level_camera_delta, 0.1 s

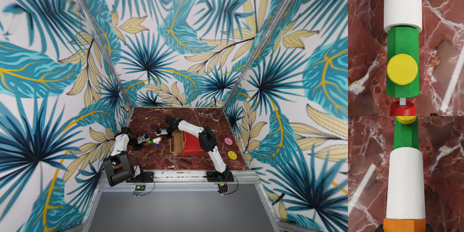R -95 792 387, -65 70 -28, -39 0 92, 33. L -241 792 324, 47 86 19, 39 -1 -92, 45. Camera 890, 1 78 63, 100 -2 0

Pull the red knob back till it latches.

R500500500500500500467 L506505504502499498499
